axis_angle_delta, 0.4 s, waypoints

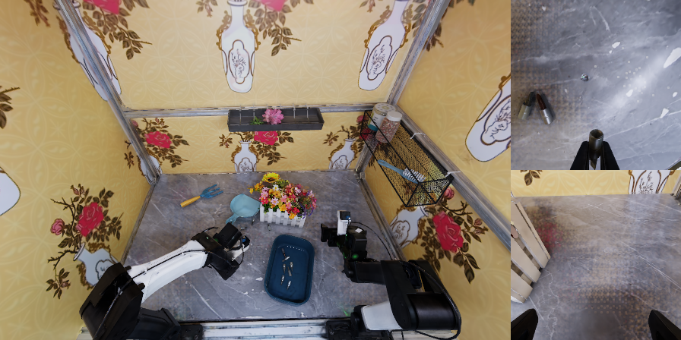R 350 -307 83, 90 1 -43, 0 -100 -3, 93. L 199 123 71, 11 -14 -98, -75 -66 1, 10. Camera -104 13 892, 70 0 -71, -2 -100 -2

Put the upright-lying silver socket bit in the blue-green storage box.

right position: 0.0 0.0 0.0
left position: -2.9 -14.2 4.5; rotation: 0.50 0.41 0.77 4.1; gripper: 0.0
